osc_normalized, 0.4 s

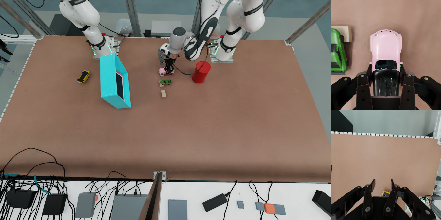R 309 -921 301, 0 0 -100, -100 -2 0, 55. L 192 37 39, 4 -19 -98, -98 -19 0, 46. Camera 840 28 931, -32 0 -95, -2 100 1

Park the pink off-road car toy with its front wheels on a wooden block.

[0.000, 0.000, 0.000, 0.000, 0.000, 0.000, -0.22, 0.003, 0.002, 0.000, 0.000, 0.000, 0.000, 0.85]
